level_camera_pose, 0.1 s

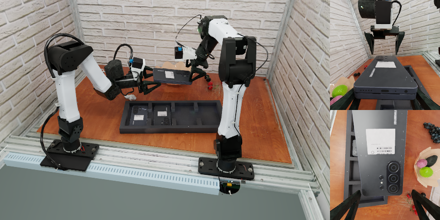R 108 472 926, -41 89 19, -8 -24 97, 92. L -33 492 910, 99 -9 9, 11 22 -97, 78. Camera 701, 0 59 81, 100 0 0
R527618481459589519492476597092 L492623477599491509511522403078

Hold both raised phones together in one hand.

R527618480459589518490476597092 L492623477599491509511522403037
